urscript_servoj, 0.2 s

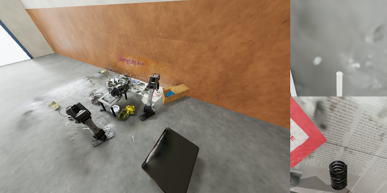R joints -48 129 111 -67 9 -99, 284 -622 74, -6 -17 -98, 77 -64 6, 40. L joints 27 93 58 -49 1 -35, 265 392 56, 11 3 -99, 88 -47 8, 3. Camera -491 77 903, 61 -38 -69, -52 -85 0
servoj([-0.8459, 2.2467, 1.9448, -1.1758, 0.1571, -1.7270]) # right
rq_move(144) # right
servoj([0.4760, 1.6213, 1.0124, -0.8500, 0.0251, -0.6036]) # left
rq_move(247) # left

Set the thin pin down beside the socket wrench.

servoj([-0.8553, 2.2681, 1.9774, -1.1705, 0.1722, -1.7415]) # right
rq_move(142) # right
servoj([0.4906, 1.6393, 1.0470, -0.8512, 0.0015, -0.6190]) # left
rq_move(255) # left
